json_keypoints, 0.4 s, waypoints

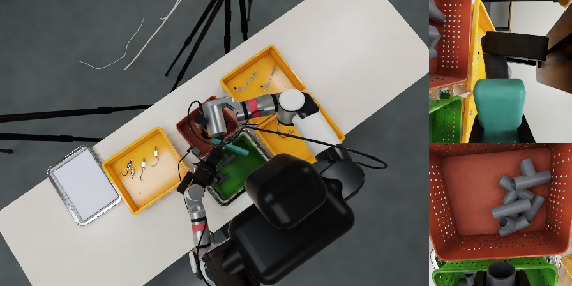R 394 -23 178, 0 0 -100, -1 -100 0, 22. L 316 -7 188, 55 -81 -18, 9 -15 98, 28. Camera 244 81 1271, 9 -6 -99, -58 -81 0
{"right": {"points": [393.5, -22.3, 297.5, 394.0, -1.6, 177.4, 393.6, -44.1, 177.6]}, "left": {"points": [249.4, 91.1, 208.7, 318.2, -10.1, 211.2, 313.8, -3.0, 164.1]}}

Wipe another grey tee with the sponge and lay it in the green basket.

{"right": {"points": [393.4, -23.1, 297.5, 393.8, -12.9, 177.6, 393.8, -32.9, 177.5]}, "left": {"points": [274.3, 107.1, 209.5, 341.7, 7.9, 198.2, 339.9, 11.0, 178.5]}}
